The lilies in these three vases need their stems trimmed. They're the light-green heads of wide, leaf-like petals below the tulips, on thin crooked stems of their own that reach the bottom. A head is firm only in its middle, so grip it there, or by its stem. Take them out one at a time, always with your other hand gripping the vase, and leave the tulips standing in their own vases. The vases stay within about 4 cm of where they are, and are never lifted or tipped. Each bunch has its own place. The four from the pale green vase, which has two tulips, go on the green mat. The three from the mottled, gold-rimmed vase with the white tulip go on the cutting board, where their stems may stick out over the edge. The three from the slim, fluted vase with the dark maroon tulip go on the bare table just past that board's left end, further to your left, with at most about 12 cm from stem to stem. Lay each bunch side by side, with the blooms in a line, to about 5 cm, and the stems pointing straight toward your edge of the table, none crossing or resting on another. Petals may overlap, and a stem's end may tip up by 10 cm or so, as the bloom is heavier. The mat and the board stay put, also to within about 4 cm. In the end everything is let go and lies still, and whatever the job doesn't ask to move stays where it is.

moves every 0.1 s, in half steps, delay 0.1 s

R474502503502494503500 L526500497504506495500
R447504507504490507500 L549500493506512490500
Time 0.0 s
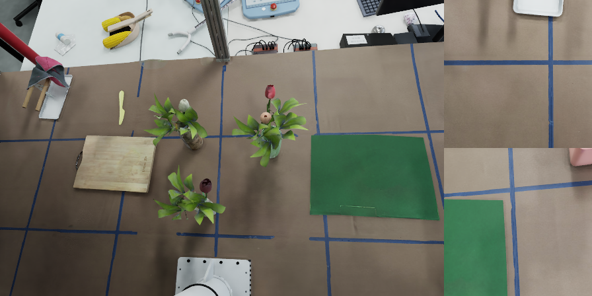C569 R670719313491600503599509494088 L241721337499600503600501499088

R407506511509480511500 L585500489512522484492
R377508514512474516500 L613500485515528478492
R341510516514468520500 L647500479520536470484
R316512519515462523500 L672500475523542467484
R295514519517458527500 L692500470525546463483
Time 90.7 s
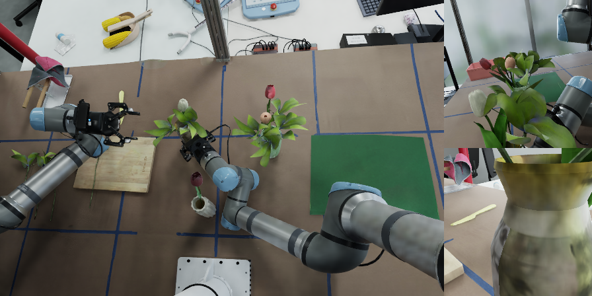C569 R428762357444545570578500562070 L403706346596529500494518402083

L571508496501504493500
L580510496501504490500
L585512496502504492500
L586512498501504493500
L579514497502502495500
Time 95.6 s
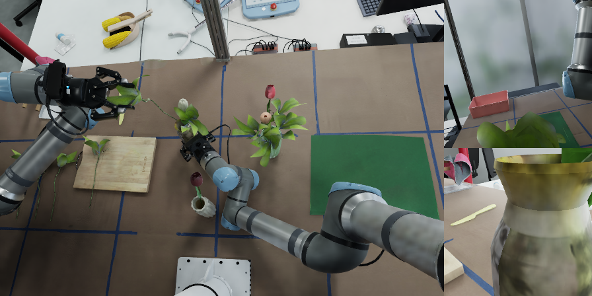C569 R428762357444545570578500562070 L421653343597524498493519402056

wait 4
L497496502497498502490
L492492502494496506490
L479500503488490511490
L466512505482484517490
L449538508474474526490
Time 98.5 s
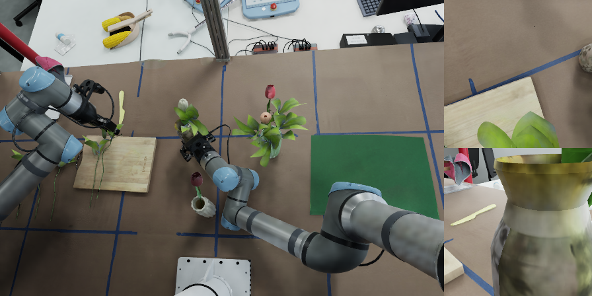C569 R428762357444545570578500562070 L363727350516598486593480469056

L413636501452456545490
L428634499460462539490
L440632499466468533490
L458624498474478524490
L471616498482484517490
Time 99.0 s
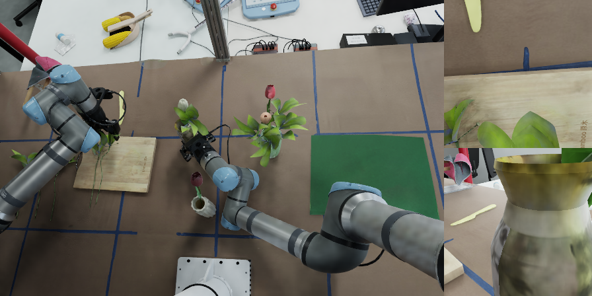C569 R428762357444545570578500562070 L352747350501594466600496492056

L483604498490492510490
L490592499494496506490
L496576497
L498562497
L499548498
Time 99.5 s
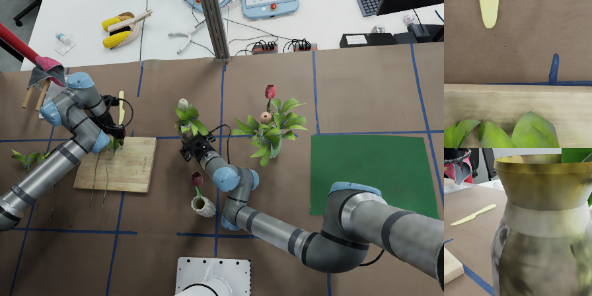C569 R428762357444545570578500562070 L349760350498593462600500495056

L501538497
L501526497
L501518497
L501510497
L501506497
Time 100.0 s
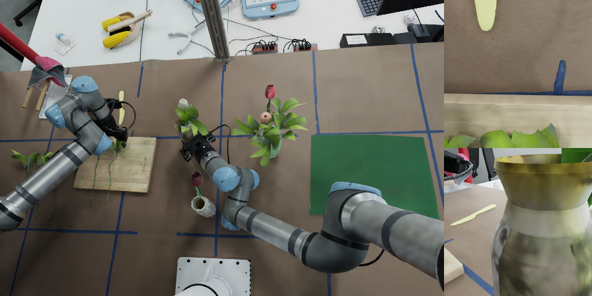C569 R428762357444545570578500562070 L349765350498592462600500496056

L502504499
L502504499
L502504499
hold
hold
hold
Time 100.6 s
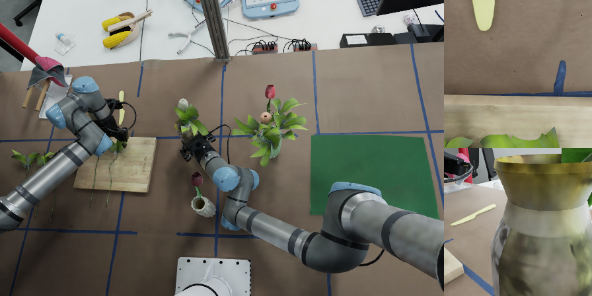C569 R428762357444545570578500562070 L350766350498592462600501495056

hold
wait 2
L498498501500500500517
L500498500500500500517
L498500501500500500517
L500500500500500500517
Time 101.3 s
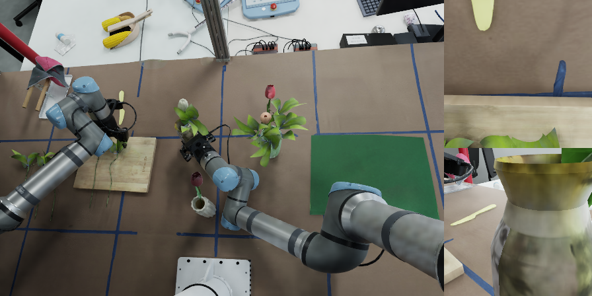C569 R428762357444545570578500562070 L350766350498592462600501495056

L500500500500500500517
hold
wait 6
L499492503
L500484504
L500466509
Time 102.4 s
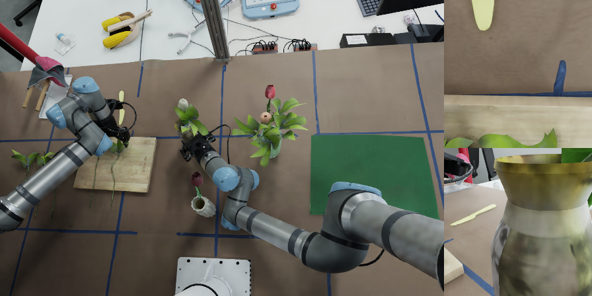C569 R428762357444545570578500562070 L350766350498592462600501495073

L501452513
L504434516503500498500
L508420518505502497500
L520408516514506492500
L531402515521510488500
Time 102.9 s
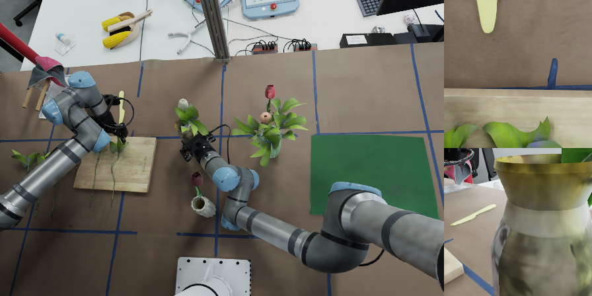C569 R428762357444545570578500562070 L351757352498593463600500495073

L548402507532516484489
L562404500541522479489
L579412494553528472480
L593420486562534467480
L602430482567536464480
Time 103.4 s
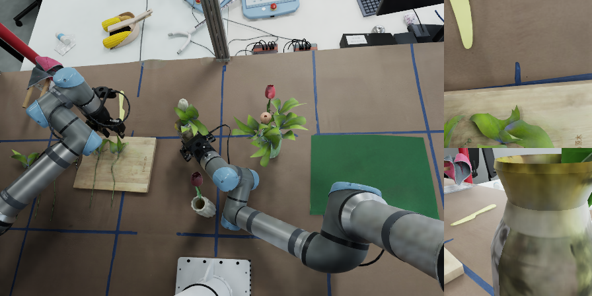C569 R428762357444545570578500562070 L359743353505598482598492483062

L608434476571538462483
L609438473574540461481
L608440471574540461484
L605444471576540460482
L602444470576540460484
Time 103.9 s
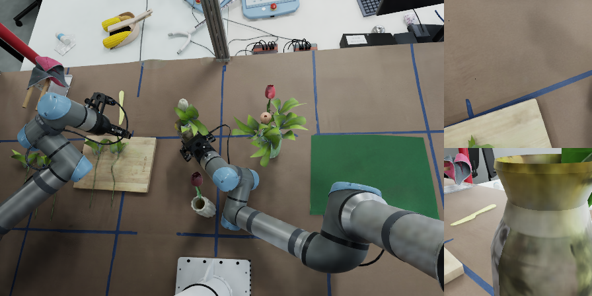C569 R428762357444545570578500562070 L375734350524596517590485458039

L600446469576540460485
L597446468574540461487
L597446468574540461487
L596448467574542461489
L593448466574542461491
